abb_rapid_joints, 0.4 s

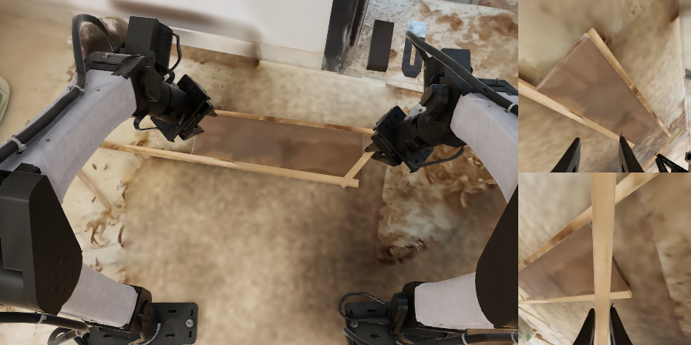R joints -7 90 57 -48 -22 38, 299 -198 72, 19 36 -91, -64 -66 -39, 12. L joints -10 95 69 -45 19 -52, 354 118 107, 27 -36 -89, 58 -68 45, 34. Camera -9 -11 704, 39 4 -92, 0 -100 -5
T_ROB_R: MoveAbsJ [-6.8,90.1,57.0,-48.5,-21.8,38.0], vmax, fine, tool0;
T_ROB_R: g_MoveTo 11.7;
T_ROB_L: MoveAbsJ [-9.6,94.8,69.0,-44.7,18.6,-52.2], vmax, fine, tool0;
T_ROB_L: g_MoveTo 33.6;

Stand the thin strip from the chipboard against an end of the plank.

T_ROB_R: MoveAbsJ [0.2,87.0,53.4,-43.4,-30.5,35.3], vmax, fine, tool0;
T_ROB_R: g_MoveTo 0.0;
T_ROB_L: MoveAbsJ [-11.7,92.9,69.0,-43.2,25.6,-41.2], vmax, fine, tool0;
T_ROB_L: g_MoveTo 34.3;
